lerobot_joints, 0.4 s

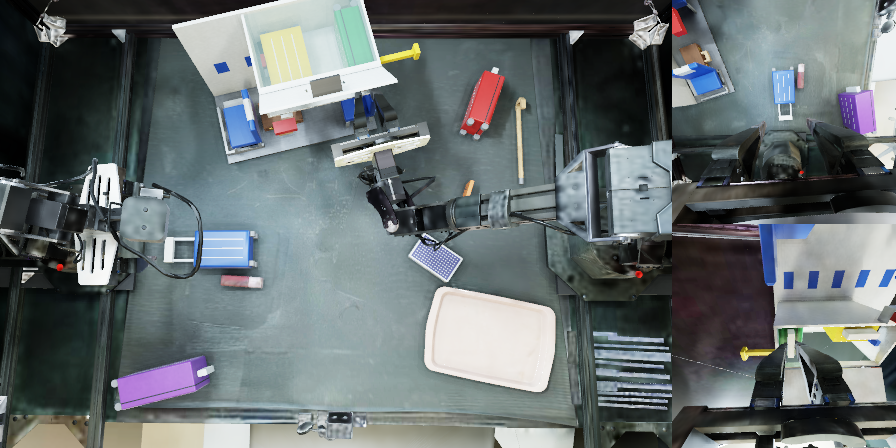R joints -2 24 23 -103 80 -41, 221 -32 182, 97 26 1, -26 97 -1, 10. L joints -10 -42 40 4 75 -12, -17 278 205, 1 -30 -95, -100 -1 0, 62. Camera -112 0 867, 17 1 -99, 1 -100 -1
{"right_j1.pos": -2.4, "right_j2.pos": 23.9, "right_j3.pos": 23.1, "right_j4.pos": -102.6, "right_j5.pos": 79.6, "right_j6.pos": -41.2, "right_grip.pos": 16, "left_j1.pos": -10.0, "left_j2.pos": -42.4, "left_j3.pos": 40.4, "left_j4.pos": 3.7, "left_j5.pos": 75.2, "left_j6.pos": -11.6, "left_grip.pos": 99}

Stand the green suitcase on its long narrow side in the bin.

{"right_j1.pos": -3.1, "right_j2.pos": 24.1, "right_j3.pos": 22.3, "right_j4.pos": -102.7, "right_j5.pos": 79.0, "right_j6.pos": -41.7, "right_grip.pos": 0, "left_j1.pos": -10.0, "left_j2.pos": -42.4, "left_j3.pos": 40.4, "left_j4.pos": 3.7, "left_j5.pos": 75.2, "left_j6.pos": -11.6, "left_grip.pos": 99}
